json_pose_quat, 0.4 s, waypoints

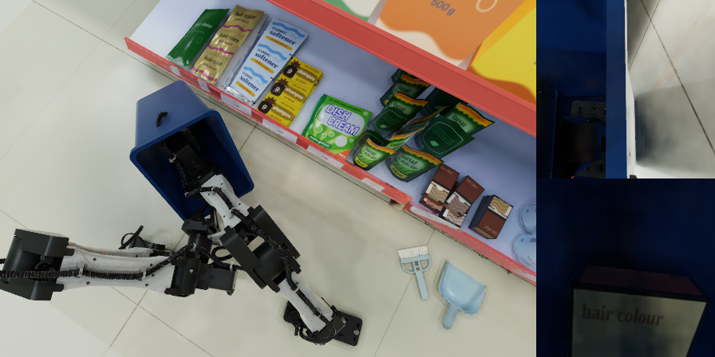R 357 312 62, 59 66 -46, 72 -69 -7, 48. L 181 137 115, 94 17 -28, -24 -25 -94, 6. Camera 125 -35 861, 22 7 -97, 33 -95 0
{"right": {"position": [0.357, 0.312, 0.062], "rotation": [0.229, -0.792, -0.320, -0.466], "gripper": 0.048}, "left": {"position": [0.181, 0.137, 0.115], "rotation": [0.419, -0.665, 0.447, -0.428], "gripper": 0.006}}

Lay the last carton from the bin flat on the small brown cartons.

{"right": {"position": [0.319, 0.265, 0.111], "rotation": [0.207, -0.779, -0.355, -0.473], "gripper": 0.007}, "left": {"rotation": [0.418, -0.665, 0.447, -0.428], "gripper": 0.000}}
